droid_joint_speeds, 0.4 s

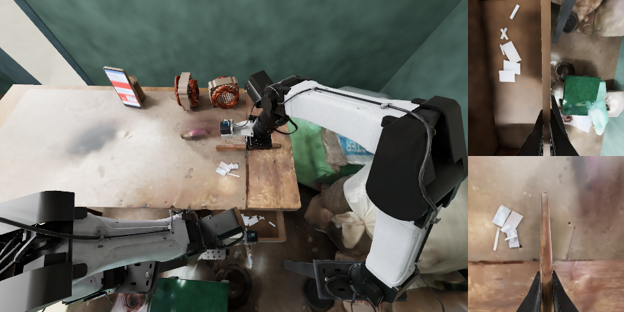R joints 32 124 97 -53 -14 -60, 363 -32 45, 2 30 -95, 100 4 3, 17. L joints -69 102 34 -8 6 19, 88 37 -62, 0 -28 -96, -100 -3 1, 8. Camera 53 9 563, 46 1 -89, 2 -100 0

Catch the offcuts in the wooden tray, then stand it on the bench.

[0.01, 0.05, -0.03, 0.03, 0.03, 0.00, 1.00, 0.17, -0.40, -0.43, 0.03, 0.06, 0.18, 1.00]
